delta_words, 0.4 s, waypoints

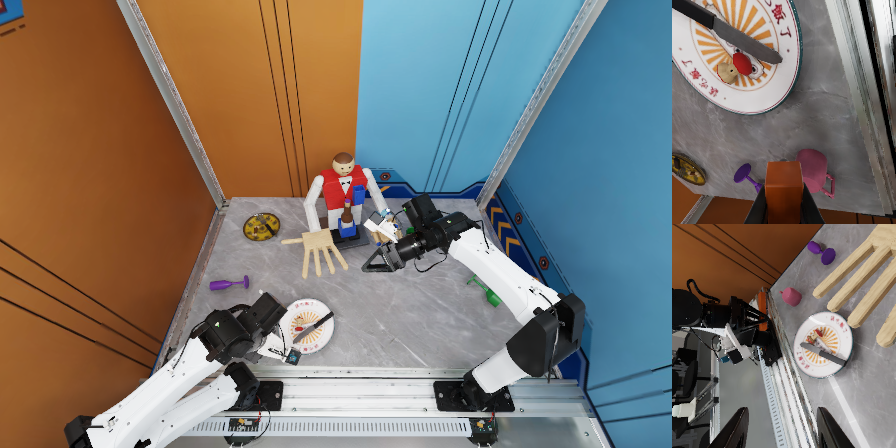R 77 605 369, -85 49 -16, 28 70 65, 46. L -195 747 245, -2 94 35, -45 30 -84, 18. Camera 885, -1 77 64, 100 1 0

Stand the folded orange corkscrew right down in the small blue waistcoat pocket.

R left 27 down 3 near 1 tipnear 4 ccw 2 tipright 2 open 1 L right 48 up 48 away 23 tipaway 9 cw 11 tipright 1 close 18
